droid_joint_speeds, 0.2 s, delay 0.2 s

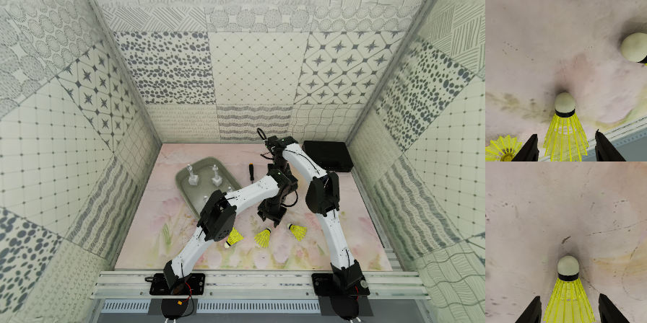R joints 25 141 136 -85 0 22, 434 -109 68, -2 0 -100, 4 -100 0, 50. L joints -55 134 122 -87 11 -21, 213 -56 70, -26 1 -97, -54 -83 14, 49. Camera -108 56 863, 64 1 -77, 0 -100 -1

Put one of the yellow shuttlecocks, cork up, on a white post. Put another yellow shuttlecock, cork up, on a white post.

[0.00, -0.08, -0.49, 0.46, 0.01, 0.00, 0.45, -0.03, -0.09, -0.51, 0.47, 0.00, -0.07, 0.45]
